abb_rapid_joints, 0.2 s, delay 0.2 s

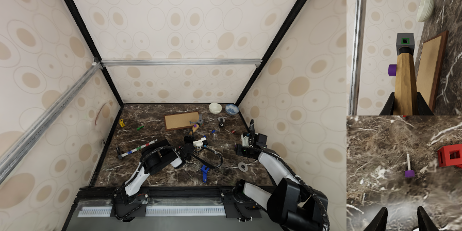R joints -23 67 32 -30 -6 -8, 241 -382 61, 44 -5 -90, -22 -97 -5, 40. L joints -59 129 54 73 -44 77, 357 -68 111, 96 -27 -2, -8 -20 -98, 28. Camera -55 64 799, 63 -1 -77, -1 -100 0
T_ROB_R: MoveAbsJ [-22.8,66.6,31.6,-29.5,-6.3,-8.4], vmax, fine, tool0;
T_ROB_R: g_MoveTo 39.8;
T_ROB_L: MoveAbsJ [-58.9,129.0,53.5,73.2,-43.6,76.8], vmax, fine, tool0;
T_ROB_L: g_MoveTo 27.7;

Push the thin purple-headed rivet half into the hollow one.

T_ROB_R: MoveAbsJ [-24.3,67.8,28.0,-18.4,-6.6,-12.4], vmax, fine, tool0;
T_ROB_R: g_MoveTo 39.6;
T_ROB_L: g_MoveTo 0.0;
